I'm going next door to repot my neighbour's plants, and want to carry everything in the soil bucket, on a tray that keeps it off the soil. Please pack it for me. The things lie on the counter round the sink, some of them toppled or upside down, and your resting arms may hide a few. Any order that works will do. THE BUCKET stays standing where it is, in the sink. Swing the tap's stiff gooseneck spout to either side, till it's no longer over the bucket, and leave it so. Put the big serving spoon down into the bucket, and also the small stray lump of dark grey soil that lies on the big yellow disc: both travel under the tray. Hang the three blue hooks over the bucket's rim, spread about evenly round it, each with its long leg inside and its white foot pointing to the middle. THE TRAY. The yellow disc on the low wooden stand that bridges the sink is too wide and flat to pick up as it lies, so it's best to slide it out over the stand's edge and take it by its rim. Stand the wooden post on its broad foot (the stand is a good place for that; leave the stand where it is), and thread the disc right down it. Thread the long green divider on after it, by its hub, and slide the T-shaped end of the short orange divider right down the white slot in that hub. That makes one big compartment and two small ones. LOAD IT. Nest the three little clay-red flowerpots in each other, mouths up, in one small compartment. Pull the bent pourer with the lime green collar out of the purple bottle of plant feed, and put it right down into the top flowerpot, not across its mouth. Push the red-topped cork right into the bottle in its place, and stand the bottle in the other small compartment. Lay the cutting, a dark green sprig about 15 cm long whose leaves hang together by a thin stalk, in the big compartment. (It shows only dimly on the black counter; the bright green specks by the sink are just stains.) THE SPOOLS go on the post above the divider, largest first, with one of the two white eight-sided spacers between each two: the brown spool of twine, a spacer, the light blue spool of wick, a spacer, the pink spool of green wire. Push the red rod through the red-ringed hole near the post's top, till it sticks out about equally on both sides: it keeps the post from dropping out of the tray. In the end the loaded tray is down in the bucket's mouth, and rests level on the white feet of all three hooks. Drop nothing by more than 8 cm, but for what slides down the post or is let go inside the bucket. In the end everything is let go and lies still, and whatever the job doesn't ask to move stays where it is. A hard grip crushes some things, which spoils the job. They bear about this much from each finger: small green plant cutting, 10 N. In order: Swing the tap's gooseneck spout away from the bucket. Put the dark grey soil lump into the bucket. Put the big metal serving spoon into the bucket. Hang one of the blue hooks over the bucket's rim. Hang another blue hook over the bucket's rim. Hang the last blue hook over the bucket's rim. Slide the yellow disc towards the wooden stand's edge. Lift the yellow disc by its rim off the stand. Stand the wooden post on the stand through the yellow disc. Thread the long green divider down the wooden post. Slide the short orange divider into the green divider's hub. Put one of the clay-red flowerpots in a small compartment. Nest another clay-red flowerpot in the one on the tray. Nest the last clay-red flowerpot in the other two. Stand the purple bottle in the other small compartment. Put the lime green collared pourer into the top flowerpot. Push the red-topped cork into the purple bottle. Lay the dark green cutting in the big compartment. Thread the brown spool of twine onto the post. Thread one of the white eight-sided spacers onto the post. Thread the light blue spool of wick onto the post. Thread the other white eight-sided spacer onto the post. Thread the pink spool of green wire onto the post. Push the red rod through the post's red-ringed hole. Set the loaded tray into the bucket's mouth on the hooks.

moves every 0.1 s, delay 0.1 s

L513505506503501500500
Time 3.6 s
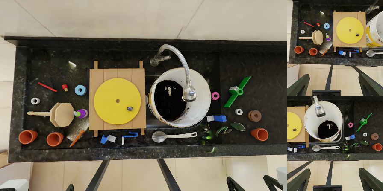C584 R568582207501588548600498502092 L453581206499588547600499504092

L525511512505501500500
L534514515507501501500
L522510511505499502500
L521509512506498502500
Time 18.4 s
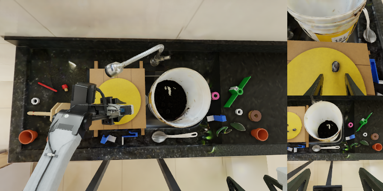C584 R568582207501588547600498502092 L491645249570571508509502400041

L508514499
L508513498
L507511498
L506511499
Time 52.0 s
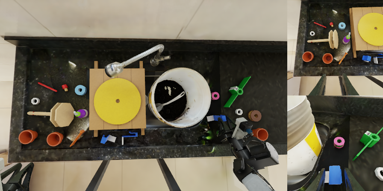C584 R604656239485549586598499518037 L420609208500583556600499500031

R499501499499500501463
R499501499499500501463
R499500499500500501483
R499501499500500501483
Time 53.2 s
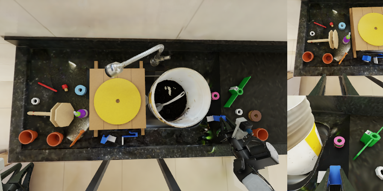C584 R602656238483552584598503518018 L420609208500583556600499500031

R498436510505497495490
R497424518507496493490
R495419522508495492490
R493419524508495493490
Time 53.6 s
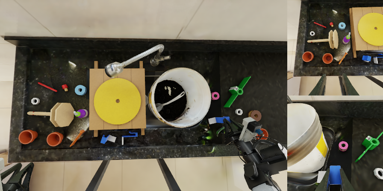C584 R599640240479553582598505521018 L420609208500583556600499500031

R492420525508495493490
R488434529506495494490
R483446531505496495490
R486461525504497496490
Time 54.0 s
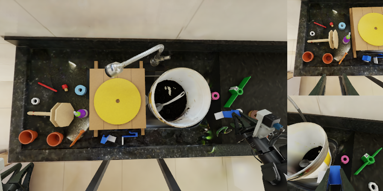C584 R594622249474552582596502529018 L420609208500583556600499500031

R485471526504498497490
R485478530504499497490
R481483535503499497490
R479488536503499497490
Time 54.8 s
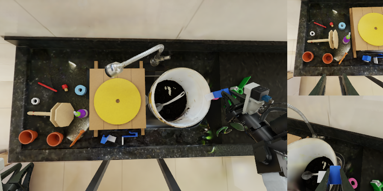C584 R579617267469551580593500536018 L420609208500583556600499500031

R497495518503501498490
R497497517504501498490
R497496515504500498490
R498494513503500498490
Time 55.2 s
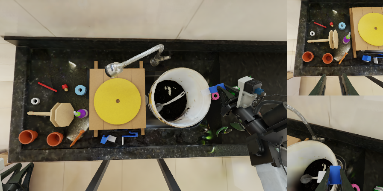C584 R577620271469551580593500537018 L420609208500583556600499500031

R501491511503501498490
R502492509504501497490
R503494507504501497490
R503497506503501498490
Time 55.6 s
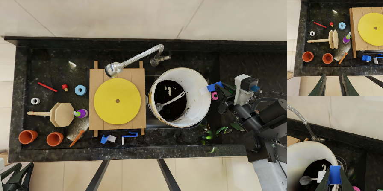C584 R577620272469550581593499537018 L420609208500583556600499500031

R502502504
R502501504
R502501502
R502500502
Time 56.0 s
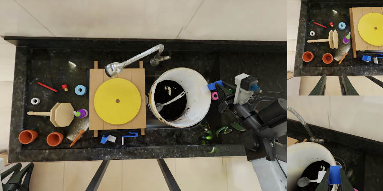C584 R577621273469550581593498537018 L420609208500583556600499500031

R501499502
R501499502
R502499502
R501499501
hold
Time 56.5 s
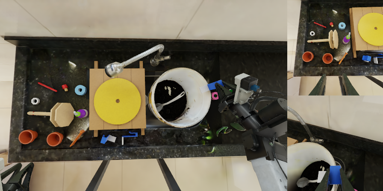C584 R577620273470550581593497536018 L420609208500583556600499500031

hold
hold
hold
R499502499
R497505499
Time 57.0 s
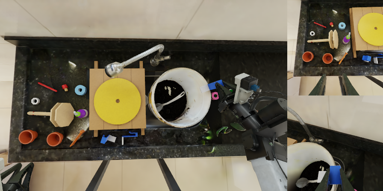C584 R578620274470549582593496536018 L420609208500583556600499500031

R496507498
R498511497498499501490
R502512497
R503512497
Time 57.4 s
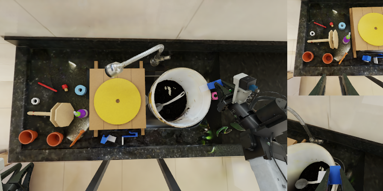C584 R577621274470549582593496536018 L420609208500583556600499500031

R504512496
R505511496
R505512496
R503513496
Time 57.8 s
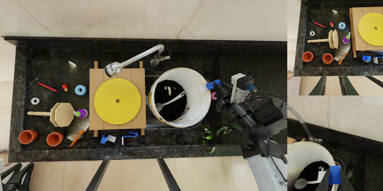C584 R577624274470549582593496536018 L420609208500583556600499500031

R503514496
R503512496
R503512495
R503512496
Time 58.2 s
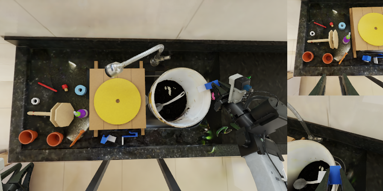C584 R577626275470549582593496536018 L420609208500583556600499500031

R503512496
R503513496
R503513495
R503512495
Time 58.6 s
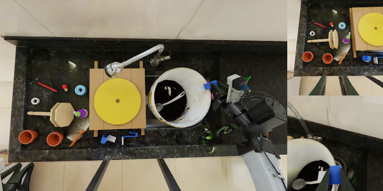C584 R577629275470549582593496536018 L420609208500583556600499500031

R503513495
R503513496
R503512496
R503513496
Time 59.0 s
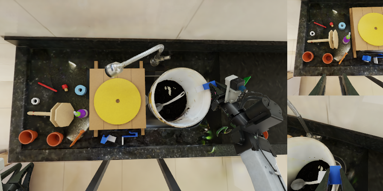C584 R577631275470549582593496536018 L420609208500583556600499500031

R503513496
R503512495
R503513495
R503512495
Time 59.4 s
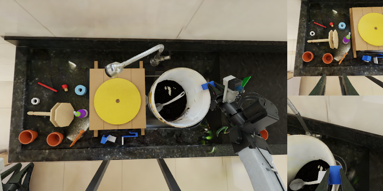C584 R577633275470549582593496536018 L420609208500583556600499500031

R503512495
R503513495
R503513496
R503512495
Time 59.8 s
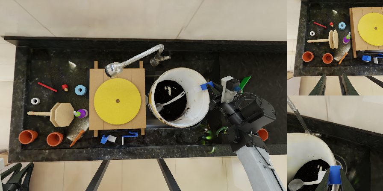C584 R577636275470549582593496536018 L420609208500583556600499500031

R503509495
R503506495
R503505496
R503505496
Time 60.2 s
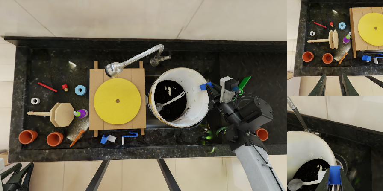C584 R577637275470549582593497536018 L420609208500583556600499500031

R503505495
R502504496
R501502497
hold
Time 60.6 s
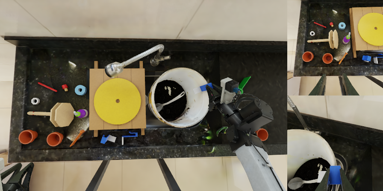C584 R578638274469550581593498537018 L420609208500583556600499500031

R499500499500500500514
R500500500500500500512
R500500500500500500510
hold
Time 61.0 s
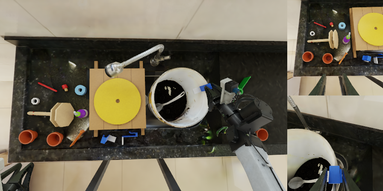C584 R578638274469549581593498537029 L420609208500583556600499500031

hold
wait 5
R505486489501500499500
R508473478
R495469472502503499500
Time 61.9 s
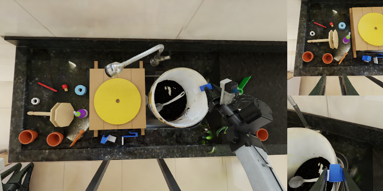C584 R578640270468552579593500537029 L420609208500583556600499500031

R480463475506504498500
R473470481505505498500
R467480482502507500500
R467485481501509501500
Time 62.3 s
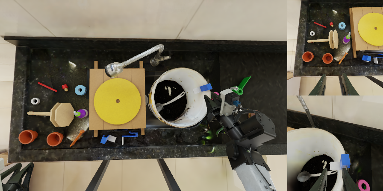C584 R571633262471549582594496535029 L420609208500583556600499500031

R466486480501510501500
R478485488501509501500
R480485488502510501506
R477485485502511502506
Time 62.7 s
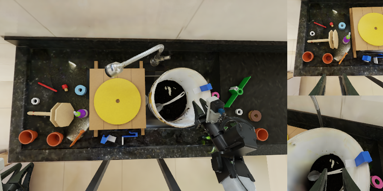C584 R561632257476550583595496530032 L420609208500583556600499500031

R468485480502511502500
R479485487502510502500
R482485487502511502500
R479486485502512502500
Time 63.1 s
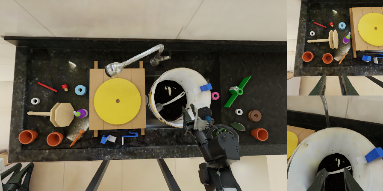C584 R551632251479550584597498525035 L420609208500583556600499500031

R470485481503511502500
R480484487503510501500
R484487487502512501500
R480490484501513501500
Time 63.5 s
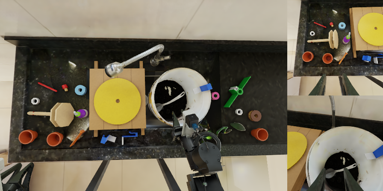C584 R540630246483550585598497521035 L420609208500583556600499500031

R472492478500512502500
R483491484501512502500
R484489488502513502500
R479488489502514502500
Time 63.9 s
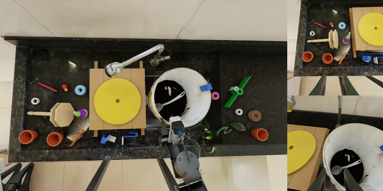C584 R530631240488552585599498515035 L420609208500583556600499500031

R470487488502513503500
R480483495504512503500
R481481496506513504500
R477484492506514503500
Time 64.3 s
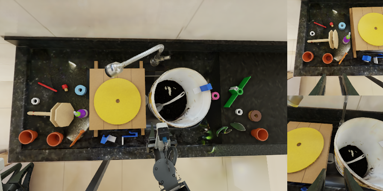C584 R520631235493553584599498510035 L420609208500583556600499500031

R469489486505513503500
R479488492505513503500
R481487492506513504500
R478488489507514504500
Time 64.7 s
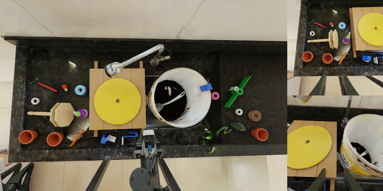C584 R510633229498554584600497504035 L420609208500583556600499500031

R470491484507513504500
R479489490507512504500
R479489492507512505500
R475490490507513505500
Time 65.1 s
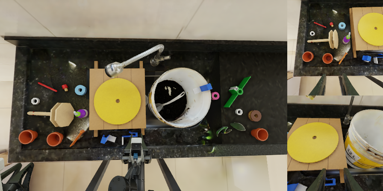C584 R501636223504553585600496498035 L420609208500583556600499500031

R466494486507512505500
R475491491507511506500
R475490492508512507500
R472490490508512507500
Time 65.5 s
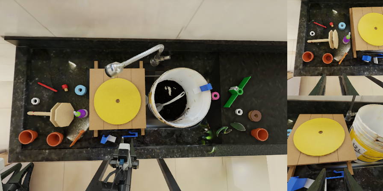C584 R492639218509553584600494493035 L420609208500583556600499500031

R463493485508511507500
R472490490508510508500
R472490490509511509500
R469491488508511508500
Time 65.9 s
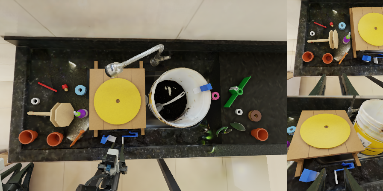C584 R483642212515553583599493487035 L420609208500583556600499500031

R462495485508510508500
R459497483508510510500
R459497483507510511500
R462496485507509512500
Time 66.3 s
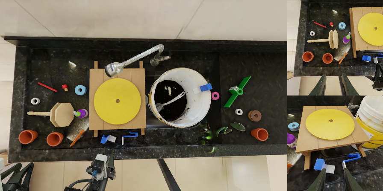C584 R472646206522554582598491480035 L420609208500583556600499501031

R465498490508509512500
R469499495508508510500
R473500498508507509500
R484498503508505507500
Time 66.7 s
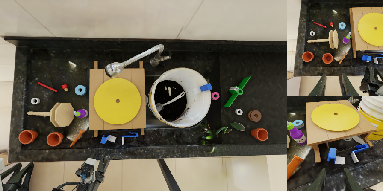C584 R463650203525554580596495473035 L420609208500583556600499501031

R493495507507503505500
R498492510507502503500
R500492511506502501500
R502494511506502500500
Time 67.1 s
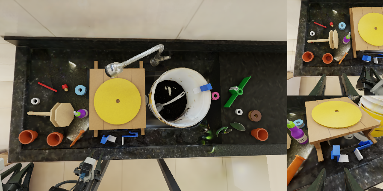C584 R462651203525554580596498471035 L420609208500583556600499501031

R503495512506502500500
R503496511506501499500
R504497510505500498500
R504497507505500497500
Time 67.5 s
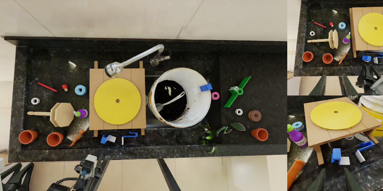C584 R462652205525554580595501469035 L420609208500583556600499501031

R505496505505500496500
R503494504505500497500
R503494504505500497500
R503494504505500497500
R503494504505500497500
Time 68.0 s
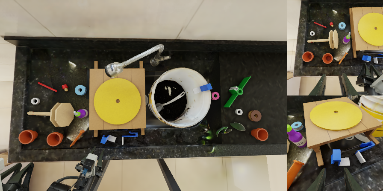C584 R463652206526553581595500469035 L420609208500583556600499501031

R502495503504500498500
R501497502503500498500
hold
hold
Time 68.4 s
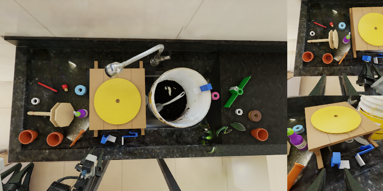C584 R463651207527550583595500469035 L420609208500583556600499501031

hold
hold
hold
R502505505
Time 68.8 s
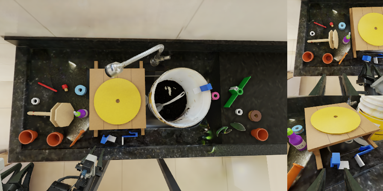C584 R463651207527549583595499469035 L420609208500583556600499501031

R504509510499500502500
R507513512
R509511511497500498500
R506508509
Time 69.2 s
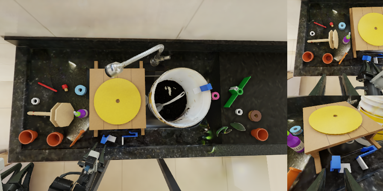C584 R465654211527549583595500468035 L420609208500583556600499501031

R504508507
R503508505
R504508505
R503509505
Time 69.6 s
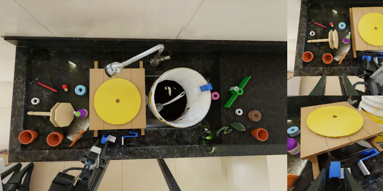C584 R466654213527549583595500469035 L420609208500583556600499501031

R504510505
R503508502
R502507500
R501507498
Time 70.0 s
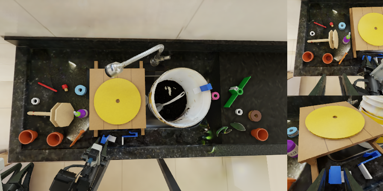C584 R466655215528549583595499469035 L420609208500583556600499501031

R501507498
R501507498
R501507498
R501505499
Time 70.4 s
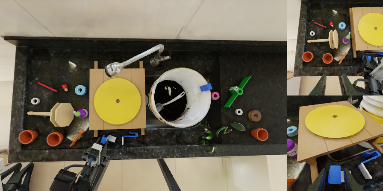C584 R467656215527550582595499469035 L420609208500583556600499501031

R500503499
R500502500
hold
R500500501501501500465
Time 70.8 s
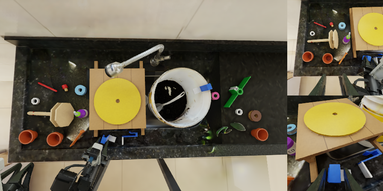C584 R467657214527551582595499469035 L420609208500583556600499501031

R500500500501501500465
R500499501501501501483
R499499501501500501483
R500499500501500500483
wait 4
R498476501501500502490
R496452502502500504490
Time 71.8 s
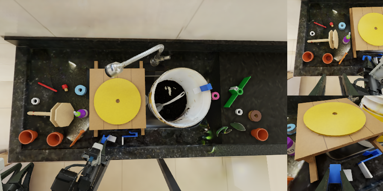C584 R467657214527551582595498469018 L420609208500583556600499501031

R510441499502502504490
R520430497503503507490
R533429495504505508490
R545438493503506506490
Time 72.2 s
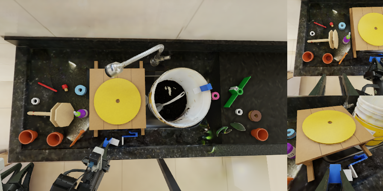C584 R474643212530551581594496467018 L420609208500583556600499501031

R550447498502506504490
R552450504501506503490
R546456513501506504490
R540463518502505504490
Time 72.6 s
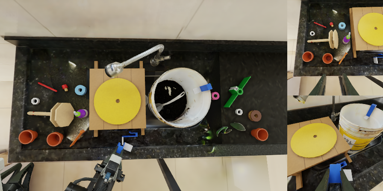C584 R491629213536551578591498459018 L420609208500583556600499501031

R534471520501503502490
R532476522500501501490
R531477524500501500490
R531478526499500499490
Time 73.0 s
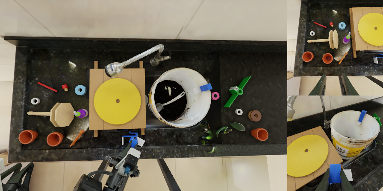C584 R502624221540550577588501453018 L420609208500583556600499501031

R520482516
R519482516498498498490
R520481520499499500490
R524478526499500501490
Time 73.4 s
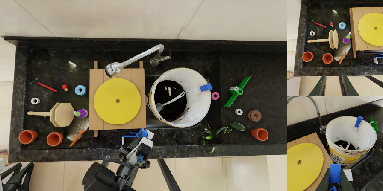C584 R510621229543550576587500451018 L420609208500583556600499501031

R520480519
R514480521499499501490
R511479528
R511476536501499503490
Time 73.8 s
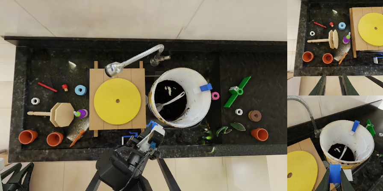C584 R518620236546550573585498448018 L420609208500583556600499501031

R507478530
R505483531500499501490
R505485535500499501490
R506483542501500502490
